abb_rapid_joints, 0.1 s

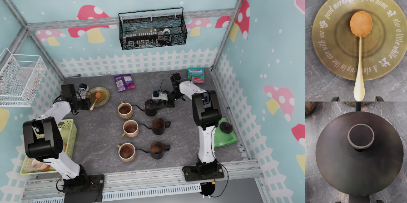R joints 10 121 87 -47 -41 -77, 399 -122 68, 0 66 -75, 100 0 0, 36. L joints 6 101 66 -21 11 17, 440 321 93, 56 -12 -82, -24 -97 -1, 35. Camera -137 -48 933, 55 -3 -84, -8 -100 -2
T_ROB_R: MoveAbsJ [10.0,120.8,87.5,-47.3,-40.6,-76.7], vmax, fine, tool0;
T_ROB_R: g_MoveTo 35.6;
T_ROB_L: MoveAbsJ [5.7,101.2,65.9,-20.8,10.5,16.8], vmax, fine, tool0;
T_ROB_L: g_MoveTo 35.3;

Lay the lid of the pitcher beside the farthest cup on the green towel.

T_ROB_R: MoveAbsJ [10.2,119.4,89.5,-50.9,-39.1,-76.6], vmax, fine, tool0;
T_ROB_R: g_MoveTo 35.9;
T_ROB_L: g_MoveTo 36.0;
